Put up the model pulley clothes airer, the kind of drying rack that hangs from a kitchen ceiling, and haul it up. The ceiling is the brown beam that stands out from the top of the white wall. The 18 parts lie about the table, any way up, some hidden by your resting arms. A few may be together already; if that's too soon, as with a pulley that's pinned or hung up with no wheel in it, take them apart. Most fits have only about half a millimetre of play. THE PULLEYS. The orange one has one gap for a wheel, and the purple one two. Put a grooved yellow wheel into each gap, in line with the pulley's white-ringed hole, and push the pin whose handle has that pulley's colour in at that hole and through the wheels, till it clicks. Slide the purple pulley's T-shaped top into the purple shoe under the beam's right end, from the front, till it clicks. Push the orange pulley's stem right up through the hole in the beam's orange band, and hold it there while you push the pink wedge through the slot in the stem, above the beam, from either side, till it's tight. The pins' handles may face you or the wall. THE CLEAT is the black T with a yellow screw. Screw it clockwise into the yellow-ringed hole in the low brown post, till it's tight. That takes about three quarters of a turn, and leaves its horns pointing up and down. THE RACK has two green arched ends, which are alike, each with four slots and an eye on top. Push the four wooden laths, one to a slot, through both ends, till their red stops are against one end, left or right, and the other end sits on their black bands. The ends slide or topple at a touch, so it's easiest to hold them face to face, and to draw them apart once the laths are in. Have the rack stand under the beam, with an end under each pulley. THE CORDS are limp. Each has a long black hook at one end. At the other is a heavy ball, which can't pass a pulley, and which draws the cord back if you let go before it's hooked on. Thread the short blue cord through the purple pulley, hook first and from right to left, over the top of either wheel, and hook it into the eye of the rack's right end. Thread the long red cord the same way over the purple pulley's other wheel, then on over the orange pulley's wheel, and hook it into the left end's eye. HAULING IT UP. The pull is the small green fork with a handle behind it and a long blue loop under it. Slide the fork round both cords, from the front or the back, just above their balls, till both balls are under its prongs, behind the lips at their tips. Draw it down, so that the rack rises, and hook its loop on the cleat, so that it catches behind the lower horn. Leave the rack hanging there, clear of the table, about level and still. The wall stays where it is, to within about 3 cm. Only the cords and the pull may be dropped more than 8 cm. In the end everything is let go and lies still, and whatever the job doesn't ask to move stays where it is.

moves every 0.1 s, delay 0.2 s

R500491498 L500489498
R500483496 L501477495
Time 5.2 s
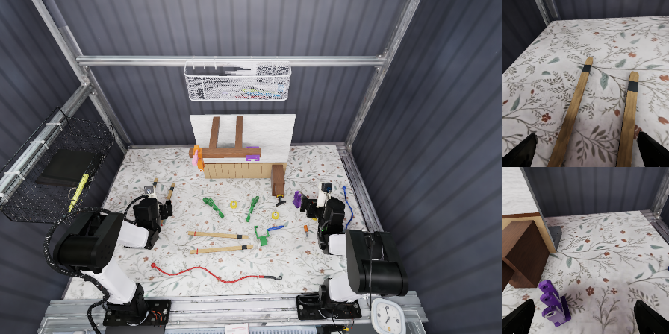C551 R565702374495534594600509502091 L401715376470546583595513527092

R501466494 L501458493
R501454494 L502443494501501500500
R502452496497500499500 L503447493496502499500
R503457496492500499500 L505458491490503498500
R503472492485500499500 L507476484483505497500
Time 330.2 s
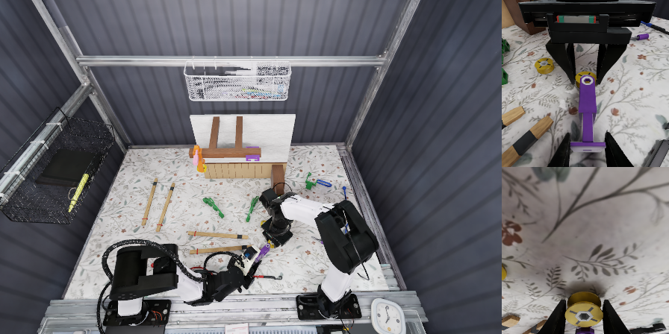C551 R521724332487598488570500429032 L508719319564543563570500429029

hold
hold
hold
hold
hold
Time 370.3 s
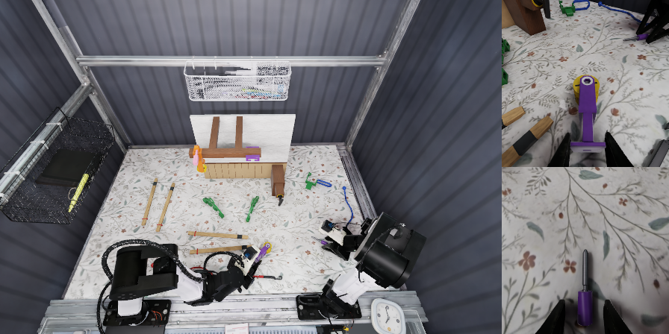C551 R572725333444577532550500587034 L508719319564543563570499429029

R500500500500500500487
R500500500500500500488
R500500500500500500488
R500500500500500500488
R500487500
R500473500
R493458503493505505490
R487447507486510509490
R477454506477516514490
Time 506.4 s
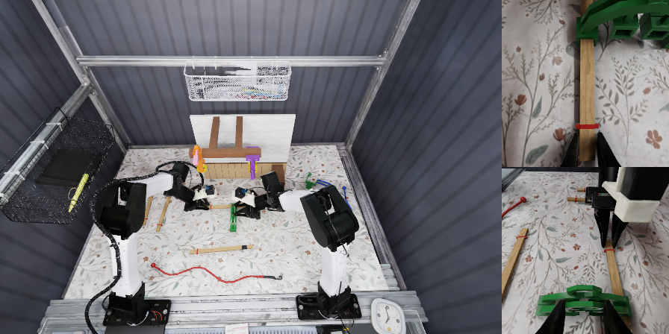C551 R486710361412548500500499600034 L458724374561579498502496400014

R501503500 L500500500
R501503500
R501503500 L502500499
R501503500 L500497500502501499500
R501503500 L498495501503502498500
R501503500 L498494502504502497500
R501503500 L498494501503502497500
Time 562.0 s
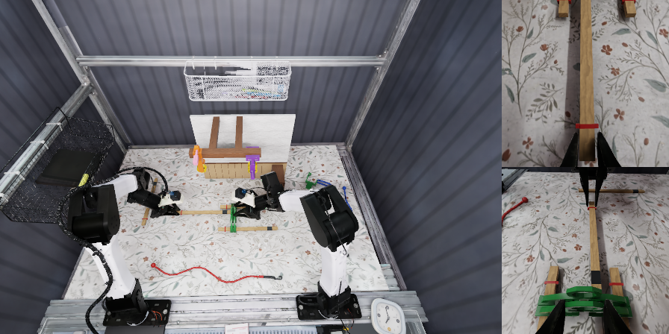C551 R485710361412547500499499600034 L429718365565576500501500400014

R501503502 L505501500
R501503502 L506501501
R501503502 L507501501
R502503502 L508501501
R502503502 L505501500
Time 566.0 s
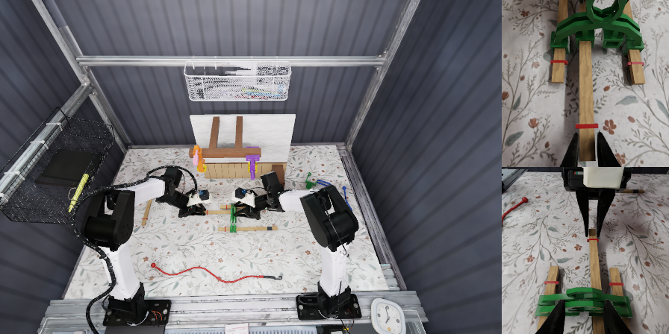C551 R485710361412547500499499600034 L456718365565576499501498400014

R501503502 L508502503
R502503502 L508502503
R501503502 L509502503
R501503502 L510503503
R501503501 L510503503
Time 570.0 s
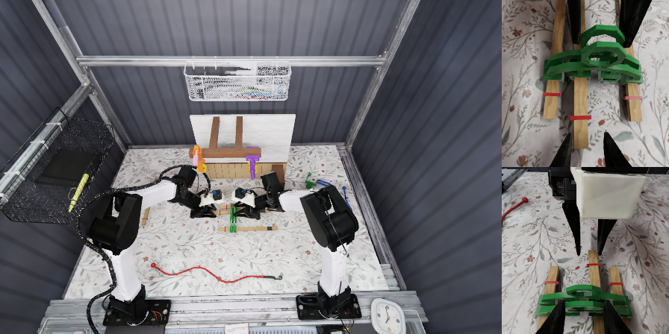C551 R485710361412547500499499600034 L465716363563578499504495400026

R501503502 L451461487501486502508
R501503502 L443471473499477503500
R501503502 L441484465497470504500
R502503502 L440496465495464505500
R501503502 L439501472496461505500
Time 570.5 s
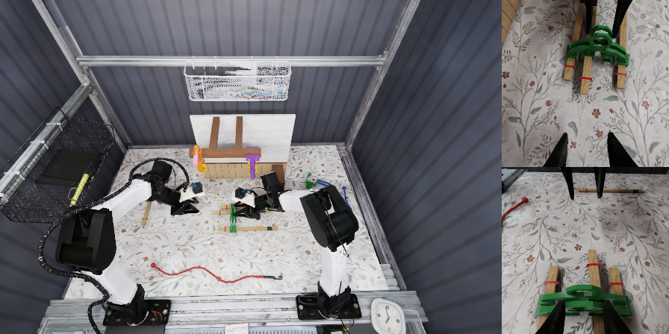C551 R485710361412547500499499600034 L447700357562577514524499403034

R501503501 L439502483498459505500
R502503502 L440504489499459505500
R502503502 L442508495499459504500
R502503502 L443510498500459503500
R501503502 L443512502501458502500
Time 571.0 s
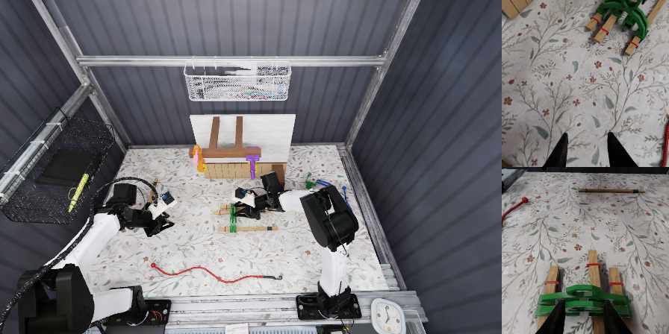C551 R485710361412547500499499600034 L425700345546580539567497426034

R501503502 L443512505503458502500
R501503502 L442513512504458502500
R501503502 L441514518505457502500
R501503502 L443518523506459502500
R502503502 L444522526507461502500
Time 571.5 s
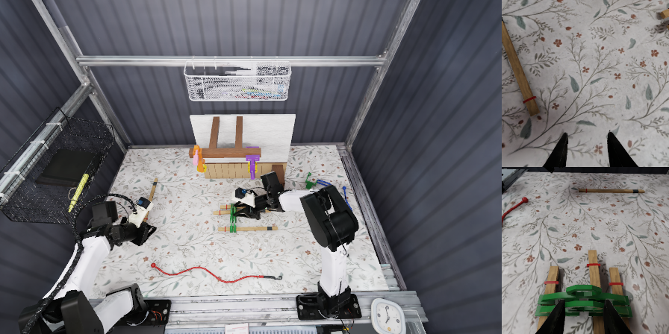C551 R485710361412547500499499600034 L407706343523580555594496467034

R501503502 L456524527506471503500
R501503502 L468522529507481504500
R501503501 L477514529507489505500
R502503502 L481510527507492505500
R502503502 L484503521507494506500
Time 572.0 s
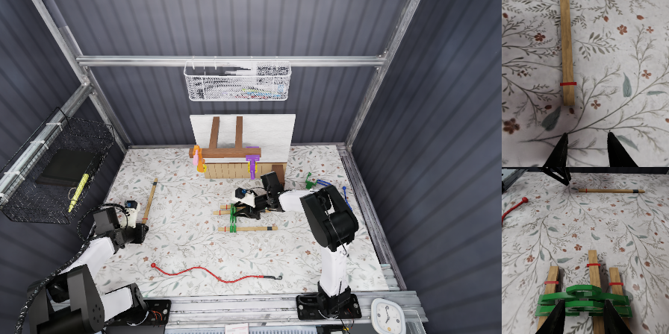C551 R485710361412547500499499600034 L396719348507580559600494497034

R501503502 L487499516506496505500
R501503502 L489497511505496505500
R501503502 L490498509503496504500
R502503502 L490499507502497504500
R501503502 L491500506502497504500
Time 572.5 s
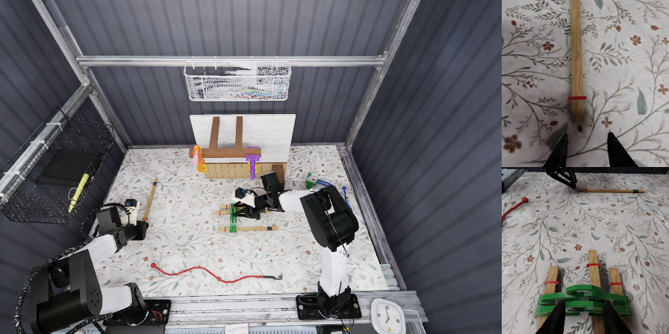C551 R485710361412547500499499600034 L395719352504578563600495499034

R501503502 L492500505502497503500
R501503502 L494499504501498503500
R501503502 L497500502
R501503501
R502503502
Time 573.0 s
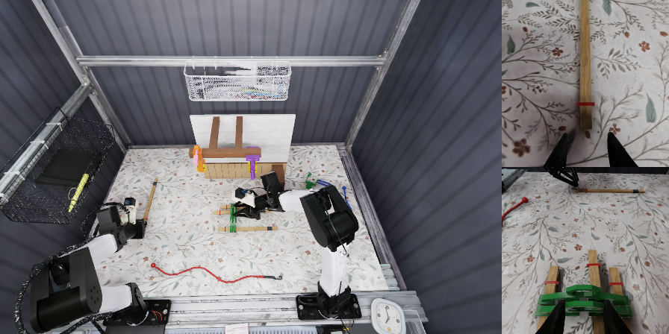C551 R485710361412547500499499600034 L392719354500577564600499502034

R502503502
R501503502
R501503502 L501503503
R501503502 L501506505
R502503502 L500509508501500499500
R502503502 L499507510
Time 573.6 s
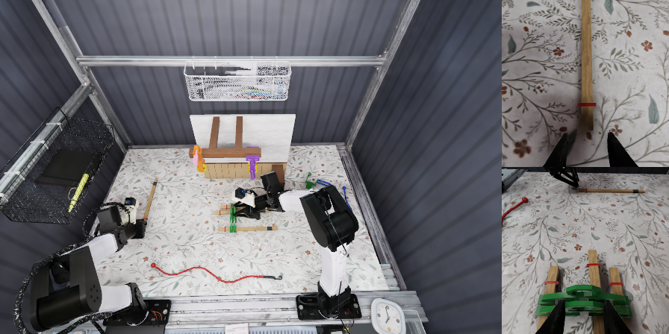C551 R485710361412547500499499600034 L393720354500577563600499502034

R501503502 L499504510
R501503502 L499503510
R501503502 L499503509
R502503502 L499504509
R502503502 L499501507
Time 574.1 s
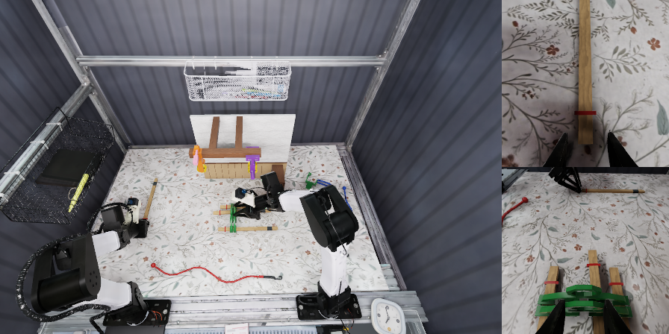C551 R485710361412547500499499600034 L393724356500578563600498502034

R501503502 L499501506
R501503502 L499503504
R501503502 L499503503
R501503502 L500503501
R502503502 L500503499
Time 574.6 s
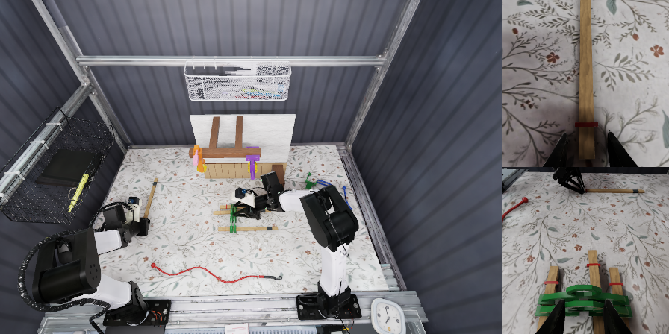C551 R485710361412547500499499600034 L392725359500575566600499502034

R502503502 L501503499
R501503502 L500503499
R501503501 L500503499
R501503502 L501503498
R502503502 L501503498
R502503502 L501503497
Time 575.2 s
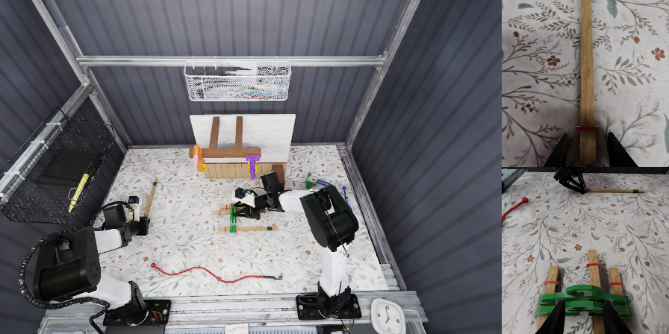C551 R485710361412547500499499600034 L392725360499575566600499502034

R501503501 L501503497
R501503502 L501503497
R501503502 L501503497
R502503502 L501503497
R501503502 L501503497
R501503502 L501503497
R501503502 L501503497
R502503502 L501503497
R502503502 L501503497
R501503502 L501503497
R501503502 L501503497
R501503502 L501503498
R502503502 L501503497
R502503502 L501503498
R501503502 L501502498
R501503502 L501502498
R502503502 L501502497
R502503502 L501502497
R501503502 L501502497
R501503502 L501503497
R501503502 L501503497499500500466
R502503502 L501502497499500500466
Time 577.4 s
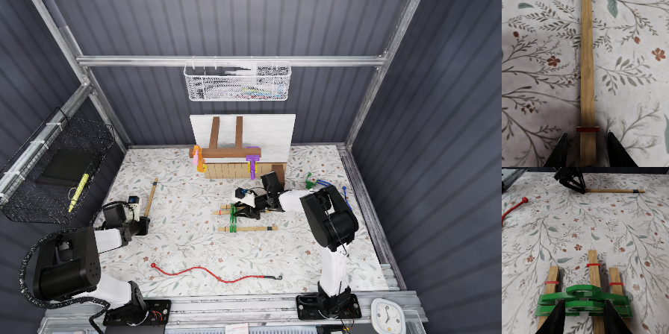C551 R485710361412547500499499600034 L392725360500576566600499502034

R502503502 L503503497499501499487
R501503502 L503502497499501499487
R501503502 L503502497499501499487
R501503502 L503493497
R502503502 L503483497
R502503502 L505475497498502499490
R501503502 L506469500498504500490
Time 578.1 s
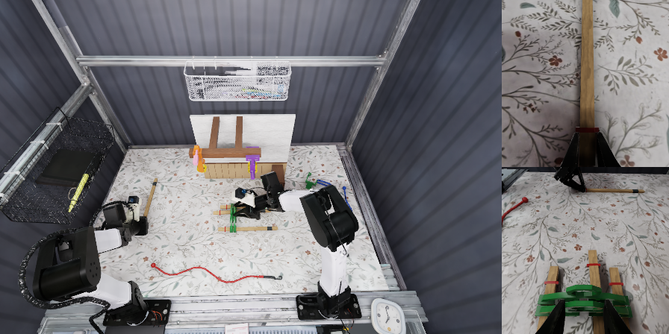C551 R485710361412547500499499600034 L392724359499577564600499502014

R501503502 L507465504499506501490
R501503502 L507463506500507502490
R501503502 L508461506501509503490
R502503502 L508459506502510503490
R502503502 L509457505503511503490
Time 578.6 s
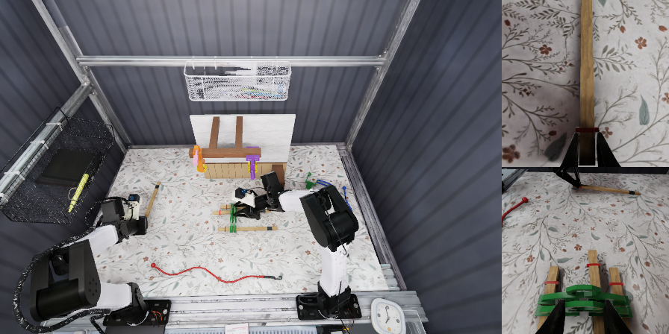C551 R485710361412547500499499600034 L396719354504584554600496499014

R501503502 L509456505503511503490
R502503502 L511455503504512503490
R501503502 L511455502503512503490
R502503502 L513456503503513503490
R502503502 L514456504502513503490
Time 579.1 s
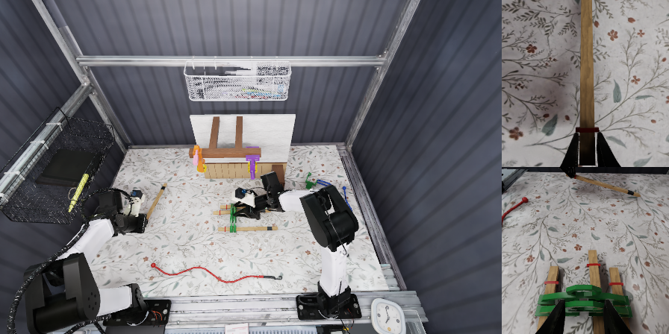C551 R485710361412547500499499600034 L400710350510588546599495488014

R501503502 L515457505502515502490
R501503502 L515458504502517502490
R502503502 L515464504502520501490
R502503502 L516470504502521500490
R501503502 L515479505503523499490
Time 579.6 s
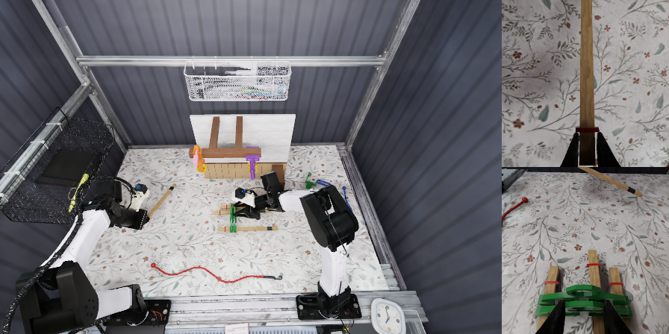C551 R485710361412547500499499600034 L406699348516592536596494472014

R501503502 L514482507505523499490
R502503502 L513485511508524498490
R502503502 L511486514510524497490
R501503502 L510489517513524496490
R501503502 L509491519514523496490
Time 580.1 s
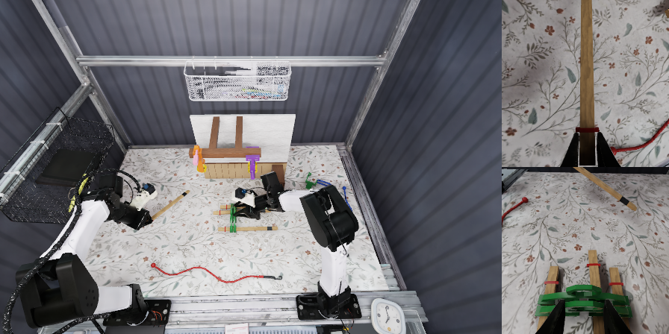C551 R485710361412547500499499600034 L411698345526593525587488453014

R501503502 L508493521516523495490
R502503502 L506495522517523495490
R502503502 L505497524517523495490
R501503502 L505498525518523495490
R501503502 L505499526518523495490
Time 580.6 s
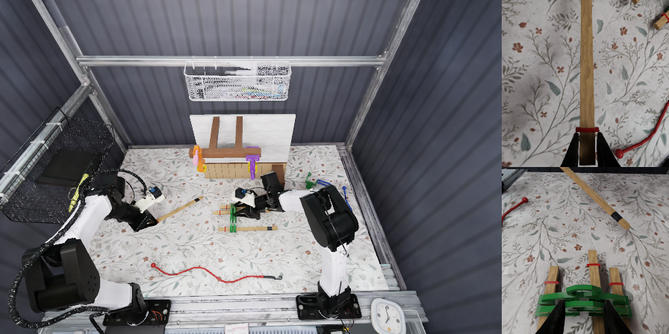C551 R485710361412547500499499600034 L415702346540590518569483430014

R501503502 L505498527519523495490
R502503502 L505498528519523495490
R501503502 L504497528519522494490
R501503501 L504497528519522494490
R501503502 L505498526518522494490
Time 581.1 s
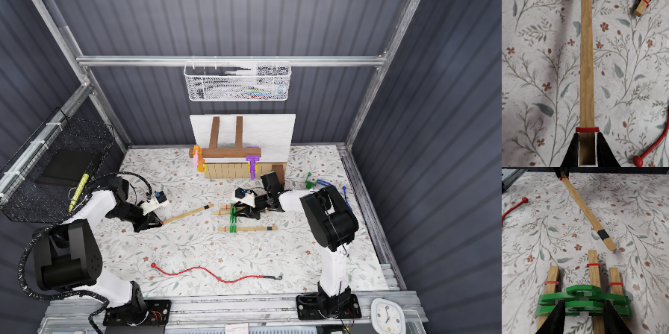C551 R485710361412547500499499600034 L418708348550586510548482414014

R502503502 L506499525518522493490
R502503502 L506499524517523493490
R501503502 L507500522516523493490
R501503501 L508501521516522493490
R502503502 L510503518514520493490
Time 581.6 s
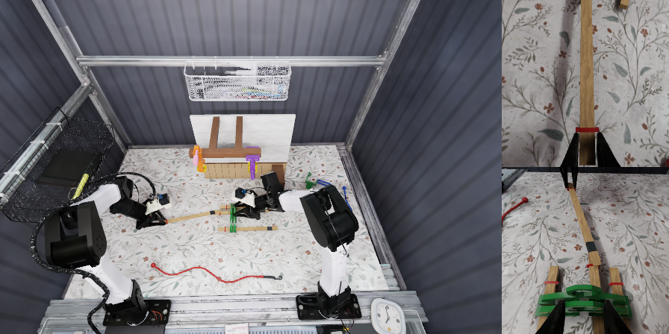C551 R485710361412547500499499600034 L419713352557582504526486404014

R502503502 L511504515513518494490
R502503502 L511503514512515494490
R501503502 L509499513511511495490
R501503502 L507496515511507495490
R501503502 L508495515510504496490
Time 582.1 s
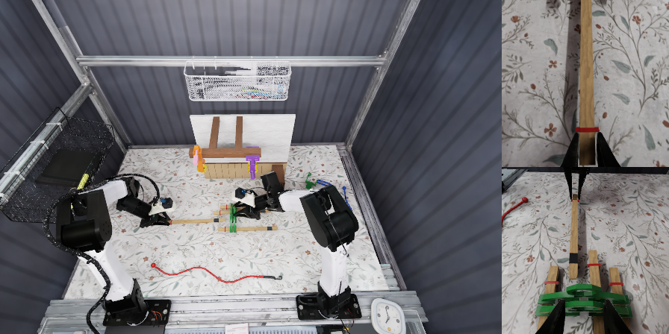C551 R485710361412547500499499600034 L422719354561579495504491401014

R502503502 L508496515509503496490
R502503502 L509498515509502496490
R501503502 L509500514508501496490
R501503502 L507499513508501496490
R502503502 L506497511507500496490
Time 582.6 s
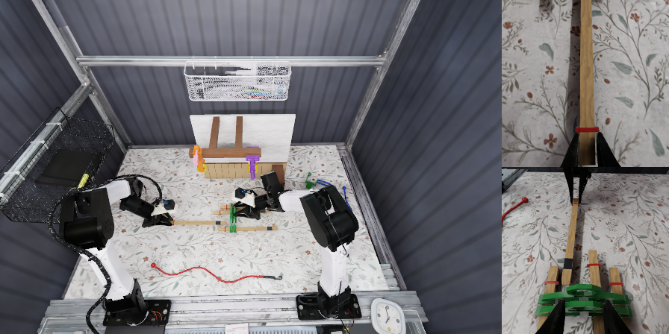C551 R485710361412547500499499600034 L423720354562579495500493400014

R501503502 L504495511507500496490
R502503502 L504494511506500496490
R502503502 L504494511506500496490
R501503502 L504493511506500496490
R501503502 L503494510506500497490
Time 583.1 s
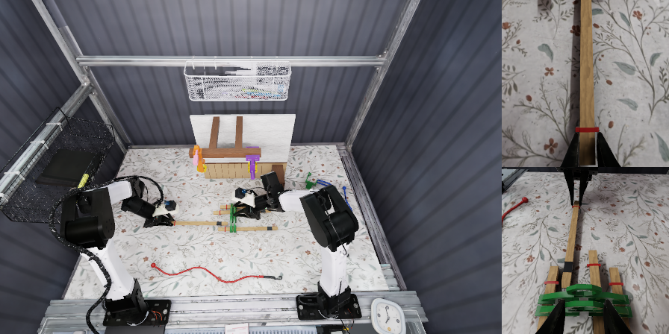C551 R485710361412547500499499600034 L424721355562578495499494400014

R501503502 L502495508505500498490
R502503502 L501496506504500499490
R501503502 L500497504
R501503502 L500497503
R502503502 L499498501
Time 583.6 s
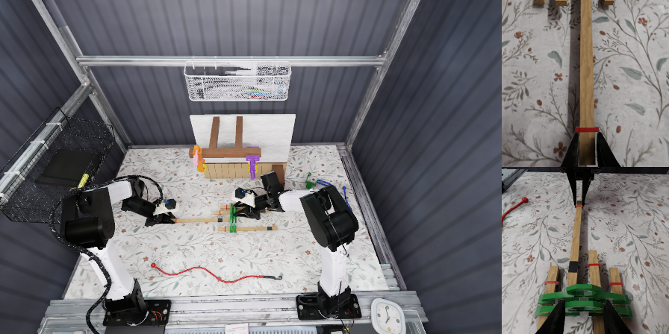C551 R485710361412547500499499600034 L425720357564576499500498400014

R502503502 L499498501
R502503502 L499498501
R501503502 L499498501
R502503502 L499498501
R502503502 L499498501
R501503502 L499498501
R501503502
R502503502
R502503502
R501503502
R501503501
R502503502
R502503502
R502503502
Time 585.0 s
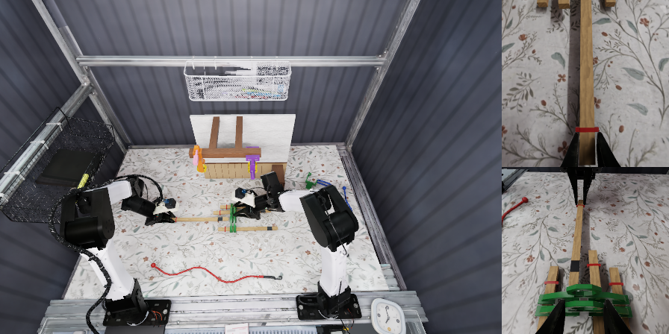C551 R485710361412547500499499600034 L425720357564576499500499400014

R501503502
R501503502
R502503502
R501503502
R501503502
R501503502
R502503502
R501503502
R502503502
R502503502
R501503502
R501503501 L501500498
R502503501 L502500496500499501490
R502503502 L502500496
R502503502 L502501496
R501503502 L502504497
R501503502 L502506496
R502503502 L501505497
R502503502 L500503499
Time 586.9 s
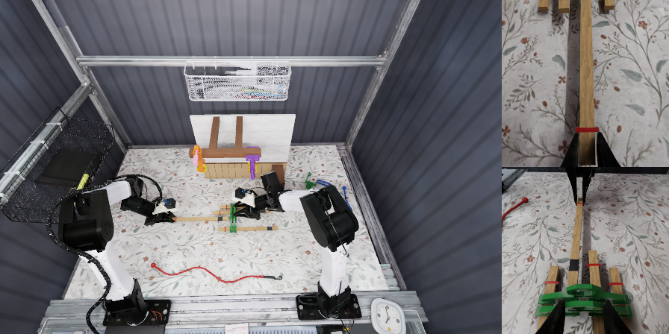C551 R485710361412547500499499600034 L425719357564577500500501400014

R501503502
R501503502
R502503502
R502503502
R501503502
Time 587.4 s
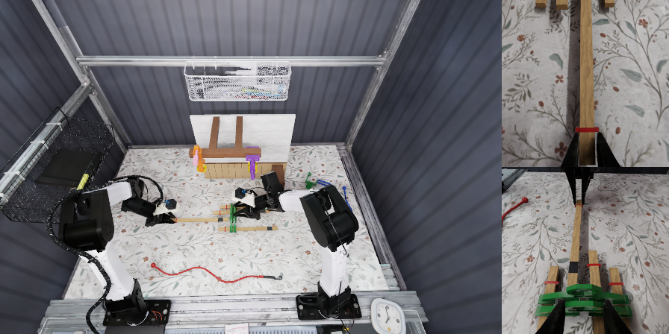C551 R485710361412547500499499600034 L425719357564577500501500400014

R501503502 L501501499
R502503502 L502501499
R502503502 L502501499
R502503502 L502500500
R502503502
R501503502
R501503502
R502503502
R501503502
R501503501
R502503502 L501500500
R502503502 L502500500
R501503502 L503500500
R501503502 L503499500
